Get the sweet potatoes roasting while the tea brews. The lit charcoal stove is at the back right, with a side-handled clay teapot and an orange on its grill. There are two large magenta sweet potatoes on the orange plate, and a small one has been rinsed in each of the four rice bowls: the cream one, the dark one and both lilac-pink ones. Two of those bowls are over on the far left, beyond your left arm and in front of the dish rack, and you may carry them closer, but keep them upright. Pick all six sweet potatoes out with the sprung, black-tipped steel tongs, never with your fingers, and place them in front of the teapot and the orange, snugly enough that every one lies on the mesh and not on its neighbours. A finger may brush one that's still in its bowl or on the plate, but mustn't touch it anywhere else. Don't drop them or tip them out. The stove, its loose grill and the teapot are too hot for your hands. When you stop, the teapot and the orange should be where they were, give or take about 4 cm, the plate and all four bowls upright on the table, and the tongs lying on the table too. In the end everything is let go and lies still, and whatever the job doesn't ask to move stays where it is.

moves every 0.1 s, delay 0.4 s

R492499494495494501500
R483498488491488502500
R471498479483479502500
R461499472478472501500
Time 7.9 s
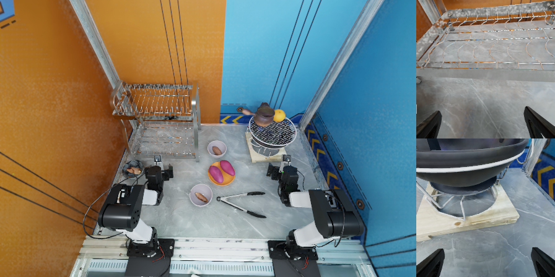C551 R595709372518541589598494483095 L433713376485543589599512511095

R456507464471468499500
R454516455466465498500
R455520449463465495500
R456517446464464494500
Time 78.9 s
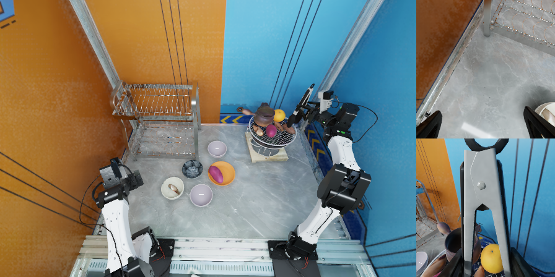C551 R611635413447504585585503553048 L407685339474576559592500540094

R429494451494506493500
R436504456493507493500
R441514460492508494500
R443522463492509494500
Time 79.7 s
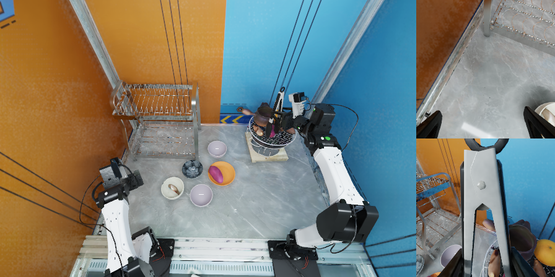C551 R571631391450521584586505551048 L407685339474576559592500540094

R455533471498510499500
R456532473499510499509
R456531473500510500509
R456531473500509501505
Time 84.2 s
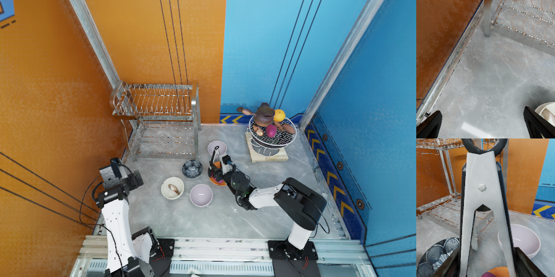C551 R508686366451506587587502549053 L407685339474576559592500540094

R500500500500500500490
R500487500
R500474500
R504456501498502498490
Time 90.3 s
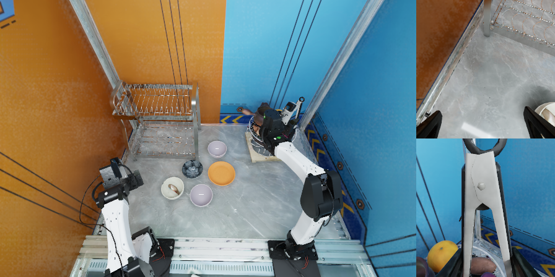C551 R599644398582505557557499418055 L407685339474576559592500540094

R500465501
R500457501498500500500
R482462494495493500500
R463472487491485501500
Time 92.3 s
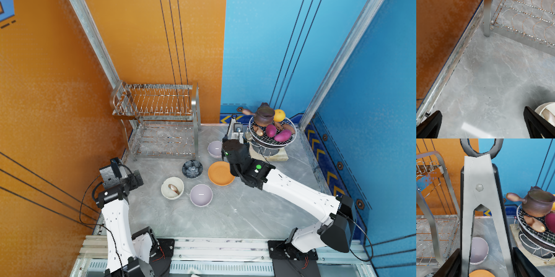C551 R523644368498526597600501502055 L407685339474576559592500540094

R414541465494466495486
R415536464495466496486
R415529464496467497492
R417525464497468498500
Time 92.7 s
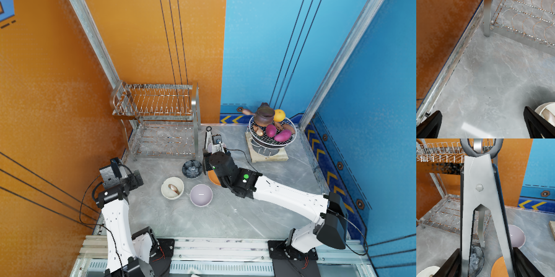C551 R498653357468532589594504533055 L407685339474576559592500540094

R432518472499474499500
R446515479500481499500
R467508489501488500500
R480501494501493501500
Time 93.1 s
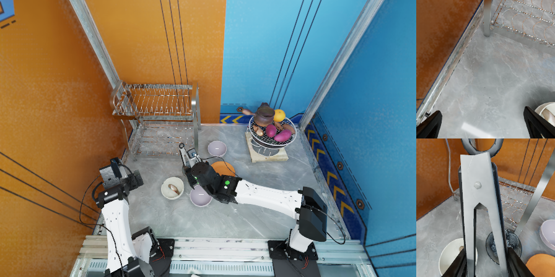C551 R474667347444542572580502560043 L407685339474576559592500540094

R488498497502496501500
R490497498502497501500
R491498499502497501500
R491499499502497501500
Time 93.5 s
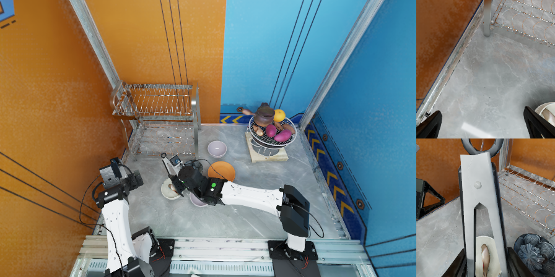C551 R461673341434545560568503573042 L407685339474576559592500540094

R492500499
R494502499
R497501499
hold
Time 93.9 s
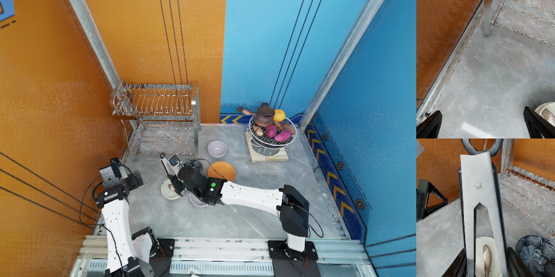C551 R460672341433544559567503574042 L407685339474576559592500540094

hold
hold
hold
hold
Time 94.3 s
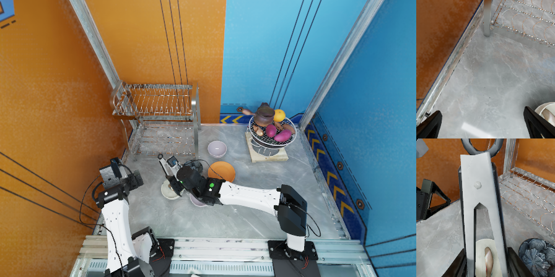C551 R458672341431543558565502576042 L407685339474576559592500540094

R497497503503501504500
R494495506506502508500
R491493509508502511500
R492498510509503511500
R492502511509504511500
R493501512510504512500
R492499512511504514500
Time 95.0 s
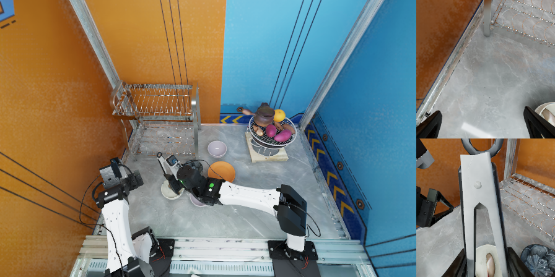C551 R456669341429537559565504576042 L407685339474576559592500540094

R492497513512504515500
R495511511511504514500
R498525509509504511500
R503540506505503507500
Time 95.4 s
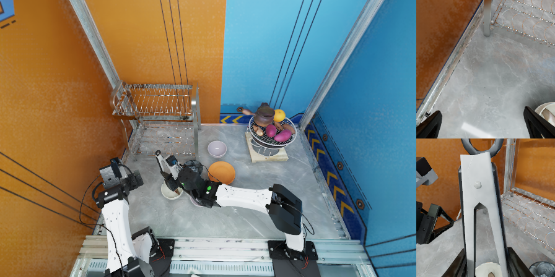C551 R452668344426523563566505575042 L407685339474576559592500540094

R504546505503503504500
R505541503501502502500
R506535503500502500500
R506522502
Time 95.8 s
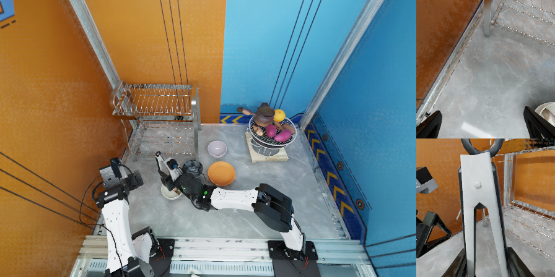C551 R449672347425507566566505575042 L407685339474576559592500540094

R506513502
R506508502
R506509502
R506512502
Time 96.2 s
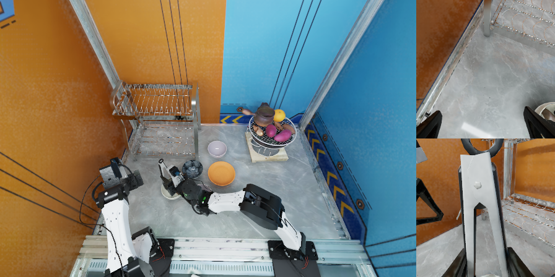C551 R449685347425506566567505574042 L407685339474576559592500540094

R506511502
R504508502
R502504502
R500502501
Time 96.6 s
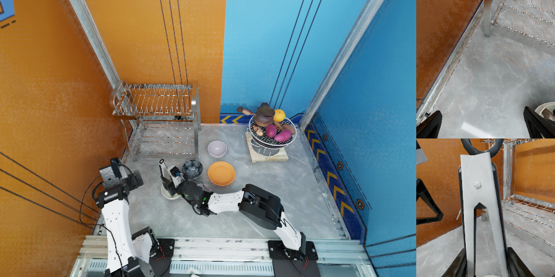C551 R449685347426505567567506574042 L407685339474576559592500540094

hold
R500501500500500500482
R500500500500500500482
R500500500500500500488
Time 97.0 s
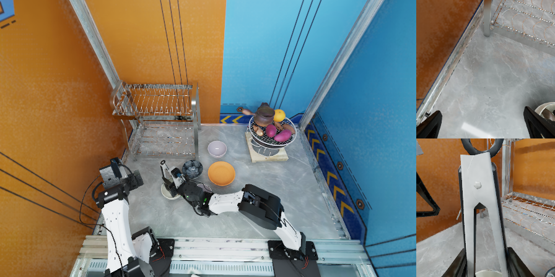C551 R450687347426506567568505574042 L407685339474576559592500540094

R500499500500500500489
R500499500500500500489
hold
R500486500
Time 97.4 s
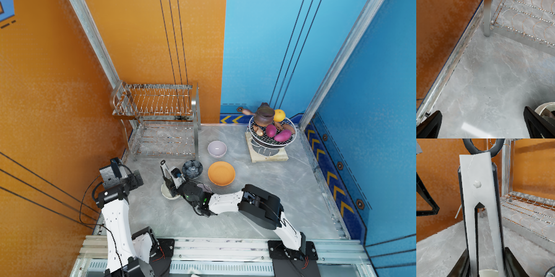C551 R450687347426506567568505573036 L407685339474576559592500540094

R500473500
R503453501500500499490
R507432502499500497490
R530420509500502500490
R552413517501503503490
R572425525501505504490
R580446528500506501490
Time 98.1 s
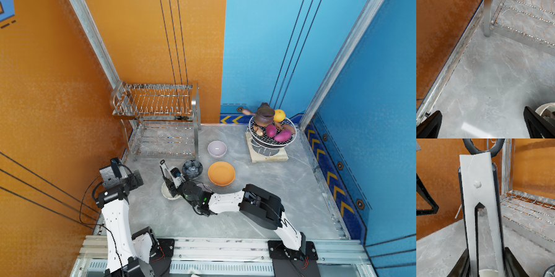C551 R450686347427510567568504573035 L407685339474576559592500540094

R578461525499505498490
R574467520498503497490
R573464517499502498490
R574460517499501499490
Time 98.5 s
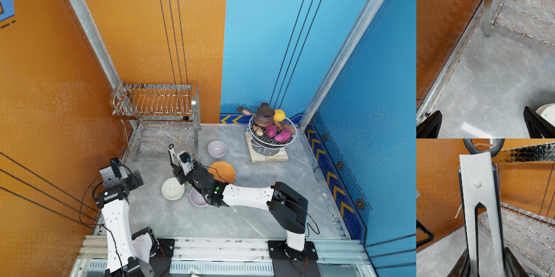C551 R466663353431507572572505569035 L407685339474576559592500540094

R574459516499501500490
R572461515499501499490
R571465514499500499490
R570467513498500499490
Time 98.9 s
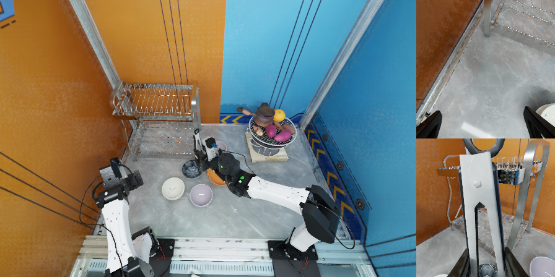C551 R492654363438509578578505562035 L407685339474576559592500540094

R569465513498499499490
R568458512499499500490
R567450511502499501490
R567447510503499502490
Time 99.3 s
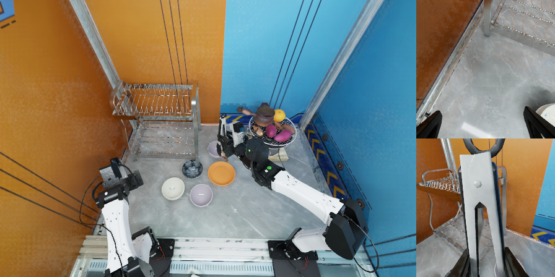C551 R518642372444509583583506555035 L407685339474576559592500540094

R567452513504499501490
R566457517504499501490
R563471527503500500490
R562485535501501499490
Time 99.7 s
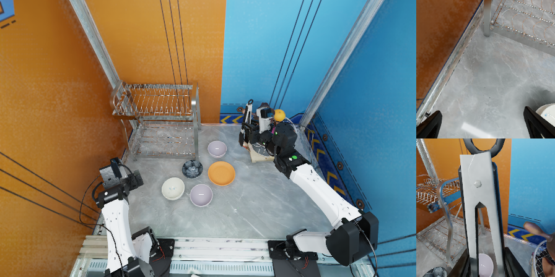C551 R544633382452511587587507548035 L407685339474576559592500540094

R559499542501502499490
R558503544501502499490
R555507547503503499490
R553506549504503499490
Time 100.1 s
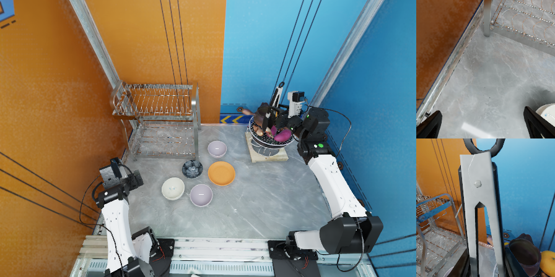C551 R570621392459505591591506541035 L407685339474576559592500540094

R551506549505503499490
R550506549505503498490
R542502539505503498490
R533498531505502498490
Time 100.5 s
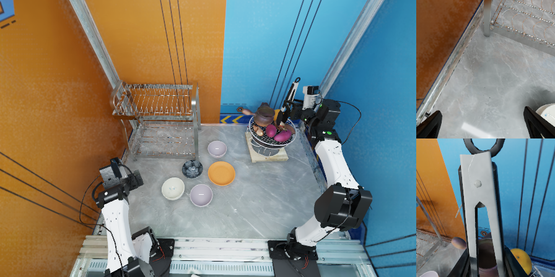C551 R593629409467509594594509533035 L407685339474576559592500540094

R516489514505500498490
R504481504506498498490
R498479496505498498490
R497478495505498498490
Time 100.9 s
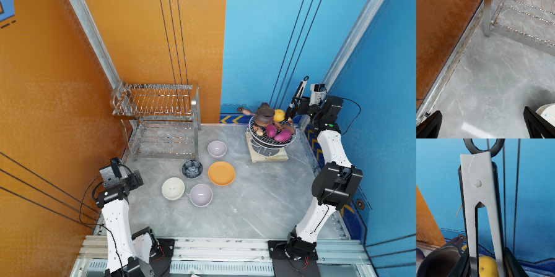C551 R611638426473510596596510526035 L407685339474576559592500540094

R497479495505498498490
R497479495505498498490
R498482496504498498490
R499486496503499499490
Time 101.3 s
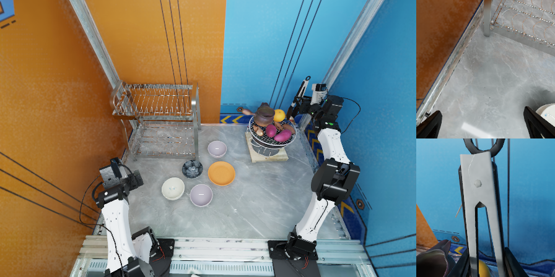C551 R614640429474510596596510525035 L407685339474576559592500540094

R499491497
R500495497
R500496497
R500496497
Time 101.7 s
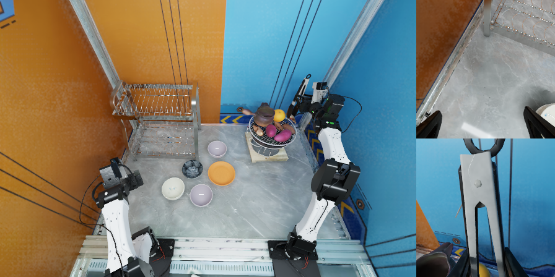C551 R613636429473507596596508527035 L407685339474576559592500540094

R500497497
R500497498
R500497498
R500497498
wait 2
R500503500
R500504501
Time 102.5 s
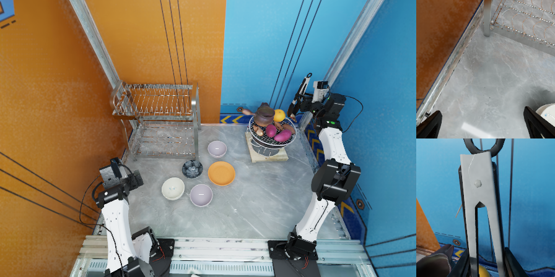C551 R613635428472506596596507527035 L407685339474576559592500540094

R500504501
R503515500
R505526500
R505533500
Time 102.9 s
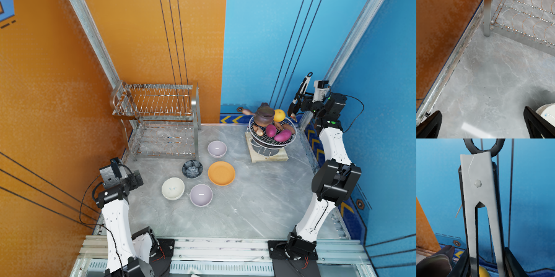C551 R613634428473506596596506527035 L407685339474576559592500540094

R503530501501501499490
R500519501503500499490
R499510501504500498490
R499502501504500499490
R498500501503500499490
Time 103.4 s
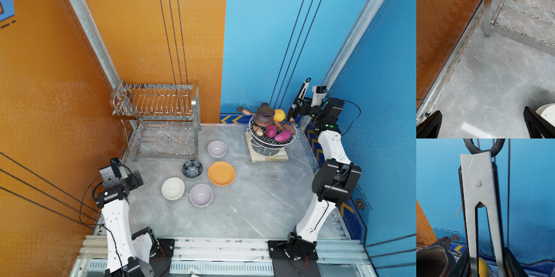C551 R615643427473509596596509526035 L407685339474576559592500540094

R498499501502500499514
R499499501502500499506
hold
R499501502501500500495
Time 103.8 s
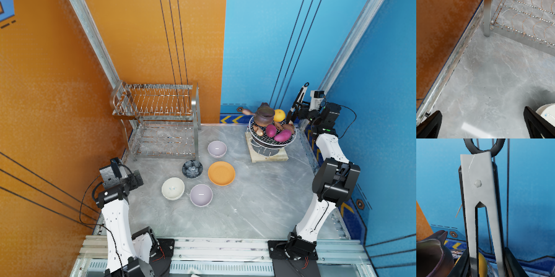C551 R615647427474508596596508526035 L407685339474576559592500540094

R499492501
R499483501
R499470501498500500500
R499458501497500500500
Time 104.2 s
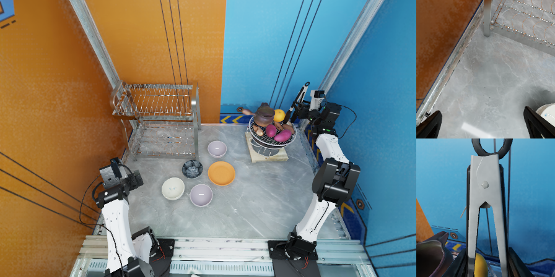C551 R615646427473506596596507527043 L407685339474576559592500540094

R490471482483500498500
R481497463468500495500
R471525442456501492500
R464535427452500490500
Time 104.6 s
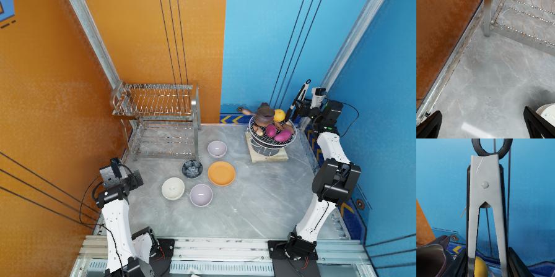C551 R615640427473505596596506527042 L407685339474576559592500540094

R460540420452499488500
R462541418453499487500
R466547421455499487500
R468552423456500487500
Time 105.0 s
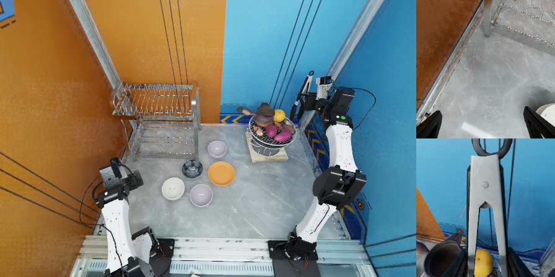C551 R610629418476525594597506524042 L407685339474576559592500540094

R469560429459500488500
R471561434463500488500
R474568440467500489500
R476572445470501490500
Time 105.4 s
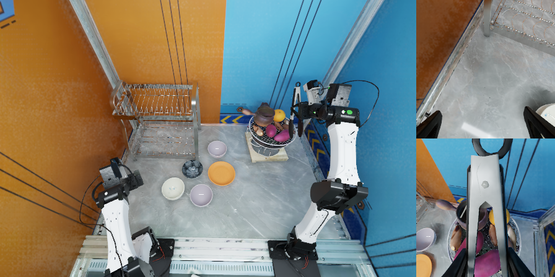C551 R597633397480559578597503524042 L407685339474576559592500540094

R478576449471502491500
R479576452473502492500
R479575454474503492500
R478573455475503492500
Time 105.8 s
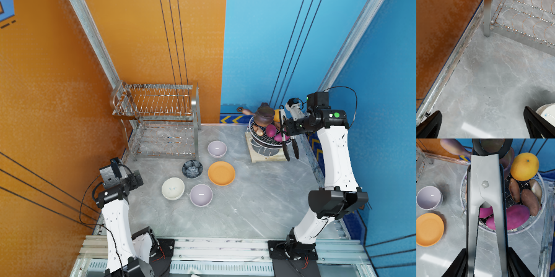C551 R585650379485583554597500526042 L407685339474576559592500540094

R477571457476503493500
R477571458476502493500
R481571465480502494500
R484571473484501495500
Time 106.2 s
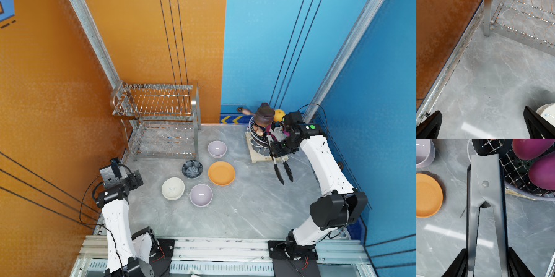C551 R576674364492596528596500528042 L407685339474576559592500540094

R491572483488502496500
R496572490491501497500
R500560493492502497500
R502549492493501497500
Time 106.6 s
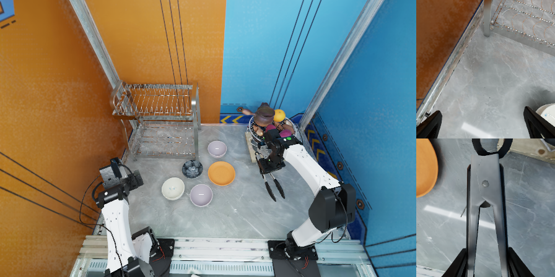C551 R568695352496600509595501530042 L407685339474576559592500540094

R502538491493501497500
R503535487492501497500
R503528484490501497500
R504521482489500496500
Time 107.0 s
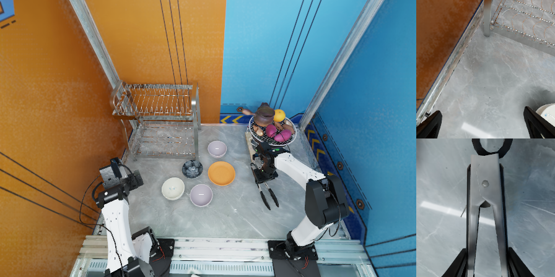C551 R566714350497600504596501529042 L407685339474576559592500540094

R504515482489500496540
R504513482489500496540
R504512481489500496534
R504512481489500496513
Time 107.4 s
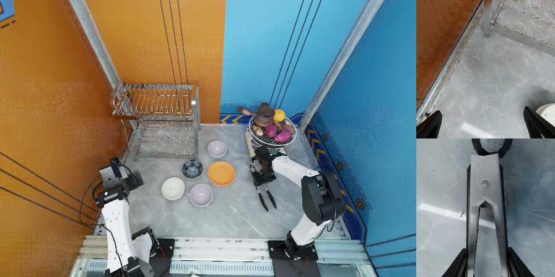C551 R566720350497600505596501529042 L407685339474576559592500540094

R504512481489500496507
R504510483490501497500
R504493487493501498500
R503475492496501499500
